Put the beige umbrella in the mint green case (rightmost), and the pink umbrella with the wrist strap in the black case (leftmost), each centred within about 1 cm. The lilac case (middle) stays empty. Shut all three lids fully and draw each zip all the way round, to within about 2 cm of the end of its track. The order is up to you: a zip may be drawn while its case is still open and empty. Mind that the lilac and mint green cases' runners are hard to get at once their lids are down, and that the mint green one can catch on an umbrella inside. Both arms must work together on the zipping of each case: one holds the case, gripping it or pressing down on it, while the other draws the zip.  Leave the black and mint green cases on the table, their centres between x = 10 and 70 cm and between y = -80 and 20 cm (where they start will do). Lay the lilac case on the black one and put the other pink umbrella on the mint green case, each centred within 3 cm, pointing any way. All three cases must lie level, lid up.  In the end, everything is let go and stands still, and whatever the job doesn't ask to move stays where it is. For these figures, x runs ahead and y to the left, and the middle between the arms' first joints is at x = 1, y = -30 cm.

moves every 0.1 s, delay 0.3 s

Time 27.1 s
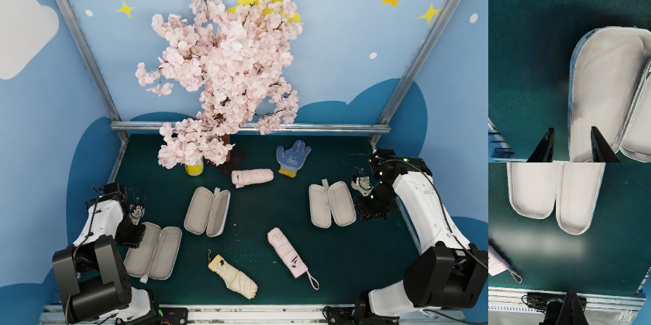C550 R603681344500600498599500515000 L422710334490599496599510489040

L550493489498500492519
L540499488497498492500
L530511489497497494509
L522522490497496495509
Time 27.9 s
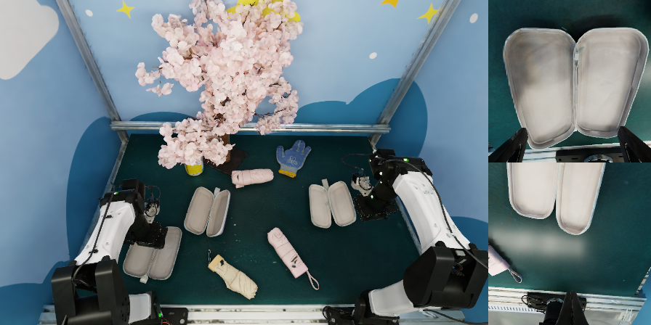C550 R603681344500600498599500515000 L438704332498600497599501487089

L501522508
L501523504
L501517503
L501515503
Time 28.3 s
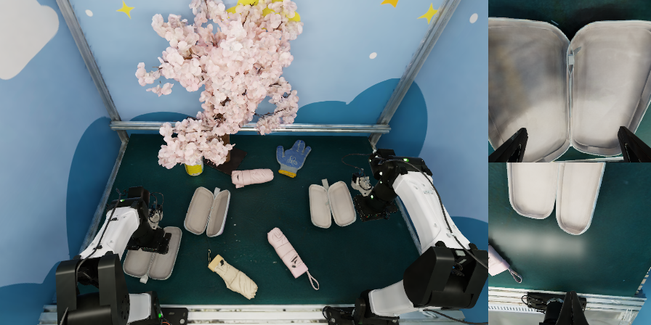C550 R603681344500600498599500515000 L439712331499600497599500489089

L501514503
L502516501
L502516500
L501515500
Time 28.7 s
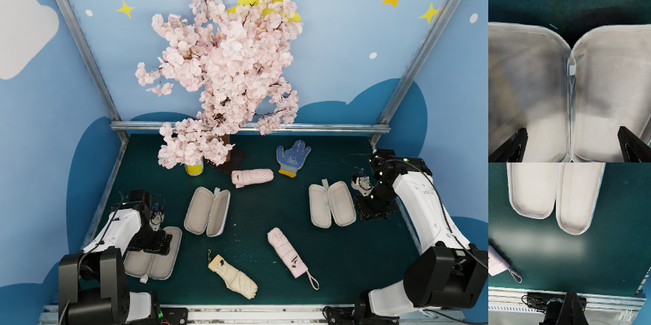C550 R603681344500600498599500515000 L439716332499600498599501489089

L501515500
L502513499
L502511499
L502509498
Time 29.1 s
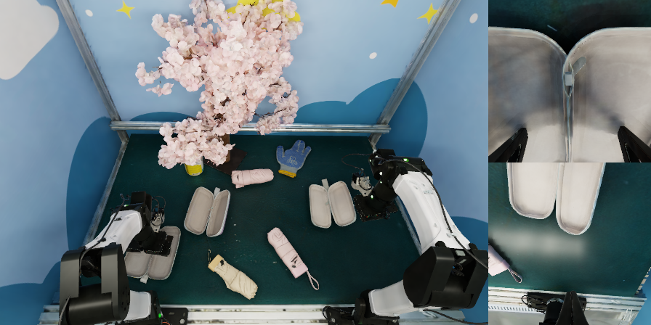C550 R603681344500600498599500515000 L439719333499600499599501489089

L502508498
L502508497
L502508497
L502508497
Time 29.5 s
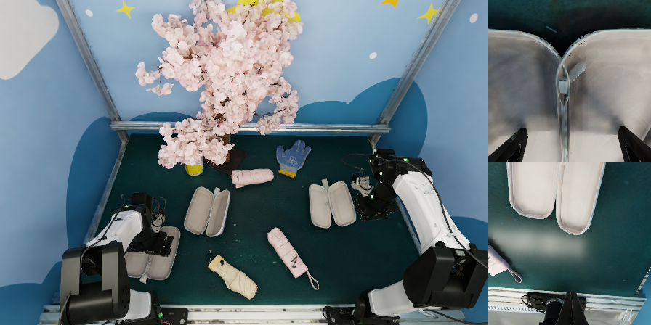C550 R603681344500600498599500515000 L439720333499600499599501489089

L501507496
L501507496
L501489496
L501470496
L497460494501500494500
L493454492505500489500
L487460482507501483493
L487466475507504479493
L489471475509506476490
L492473478512509475494
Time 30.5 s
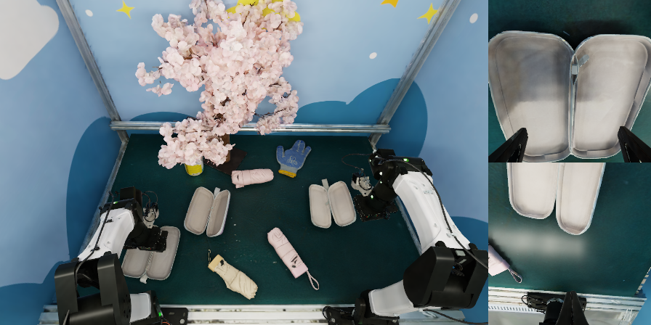C550 R603681344500600498599500515000 L436710332505600503600496493088

L494473481514510475492
L495473482515511475494
L502479490512511481500
L508484496509510488500
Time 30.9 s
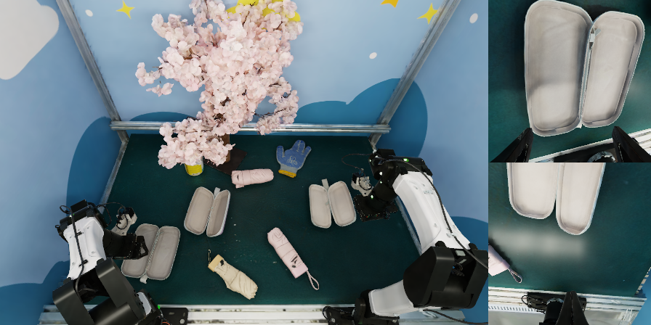C550 R603681344500600498599500515000 L428703324525596512597475497077

L513488500506509493500
L510489501504506495500
L508491502503504496500
L506491502503502497500
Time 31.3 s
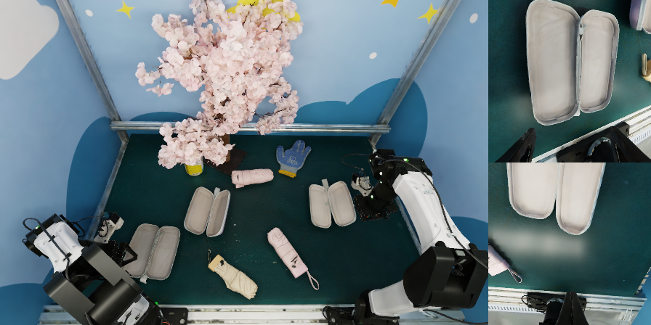C550 R603681344500600498599500515000 L425699321540590518591461490073

L505494501502501498500
L503496500
L502497500
hold
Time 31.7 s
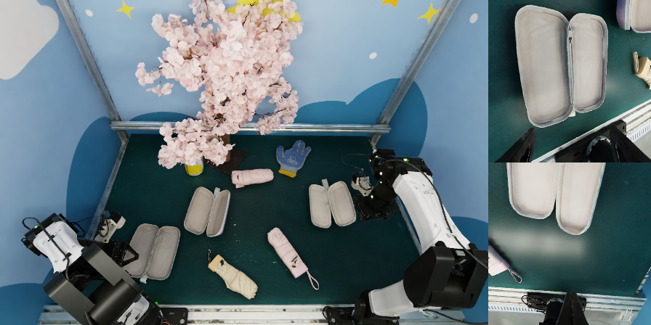C550 R603681344500600498599500515000 L427698321543588519590459485073

hold
hold
hold
L513499503498498504500
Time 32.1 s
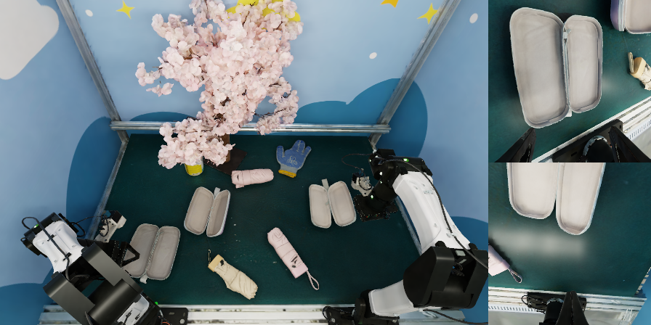C550 R603681344500600498599500515000 L428697321545587520589457485073

L528499506497497506500
L540499507495495509500
L527503504495492506500
L523505505493488506500
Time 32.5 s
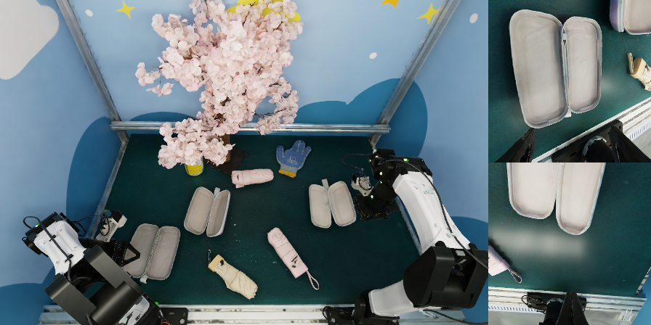C550 R603681344500600498599500515000 L430696322543588520590460483073

L523508507491486508500
L533508508491488510500
L520506507494487509500
L516507509494483510500
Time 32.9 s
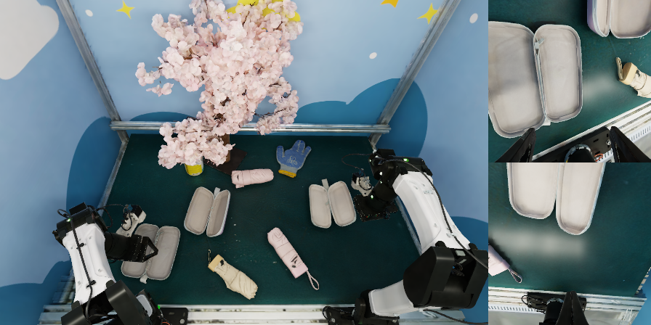C550 R603681344500600498599500515000 L442694323538591518592465484073

L518507512494482511500
L529506514494485513500
L516505514497485511500
L515503518499482512500
